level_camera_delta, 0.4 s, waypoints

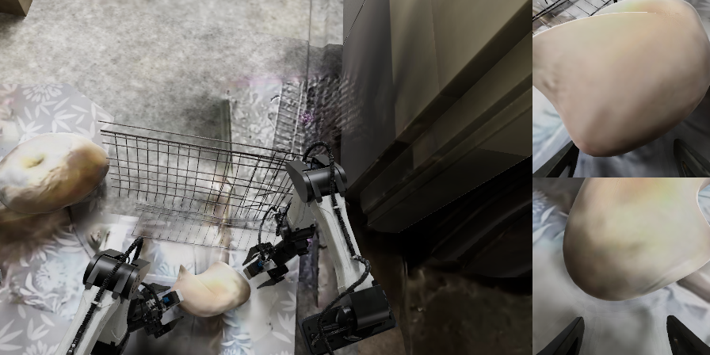R 160 1247 207, -60 68 -41, -55 2 83, 75. L -64 1244 121, 70 61 36, 46 0 -89, 84. Camera 1273, 14 91 38, 99 -16 0

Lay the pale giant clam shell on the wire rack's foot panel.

R474510479494501512501 L522507512501497501501
